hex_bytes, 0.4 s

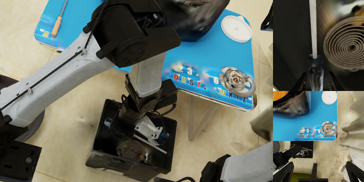R 452 408 520, 6 89 44, 99 0 -13, 95. L 242 863 508, 7 98 17, -40 19 -90, 41. Camera 988, 25 77 58, 95 -31 0

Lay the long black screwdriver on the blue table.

8008008008008008000007FE8058098008008008EE
